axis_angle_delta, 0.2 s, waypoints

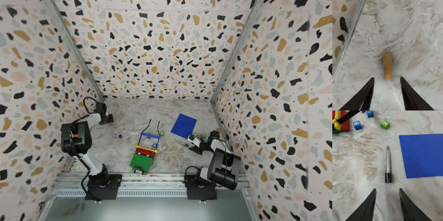R 222 -272 44, 33 59 -73, 88 -48 1, 47. L 427 396 60, 47 16 -87, 33 -94 0, 54. Camera -133 -52 872, 64 -3 -76, 0 -100 4

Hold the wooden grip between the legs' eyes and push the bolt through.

right position: 0.8 1.0 -1.5; rotation: -0.60 -0.06 -0.80 1.1; gripper: 4.8
left position: 0.0 0.0 0.0; gripper: 5.4
